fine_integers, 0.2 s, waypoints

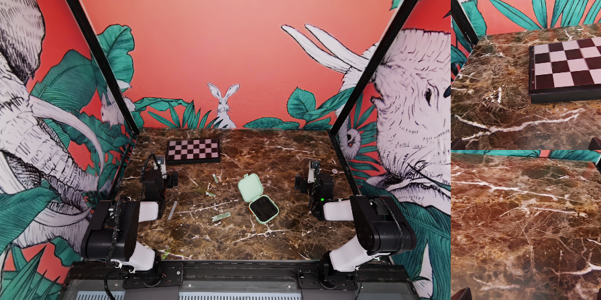R 385 -318 77, 88 -12 -46, -7 -99 12, 91. L 388 333 110, 91 17 -37, 11 -98 -18, 91. Camera -121 55 880, 63 0 -78, 1 -100 1
38532,-31775,7663,25751,30,15499,9140,38773,33297,10968,-24405,110,-16237,9140

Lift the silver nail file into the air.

38532,-31775,7663,25751,30,15499,9140,37670,33012,10322,-24831,244,-15736,5148
